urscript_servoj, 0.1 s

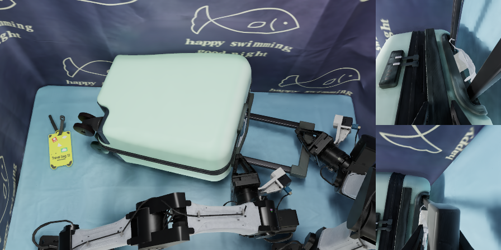R joints -25 93 22 34 -63 40, 327 -296 81, 71 65 -27, -1 -37 -93, 37. L joints -82 141 112 -70 -82 -12, 230 -115 120, 98 16 -14, -13 -5 -99, 28. Camera -79 10 1061, 40 1 -92, 3 -100 0
servoj([-0.4341, 1.6281, 0.3794, 0.5974, -1.0958, 0.7025]) # right
rq_move(155) # right
servoj([-1.4269, 2.4684, 1.9540, -1.2230, -1.4272, -0.2045]) # left
rq_move(179) # left

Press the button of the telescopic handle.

servoj([-0.4353, 1.6321, 0.3772, 0.6161, -1.1082, 0.7395]) # right
rq_move(115) # right
servoj([-1.4440, 2.4580, 1.9611, -1.2069, -1.4213, -0.1951]) # left
rq_move(208) # left
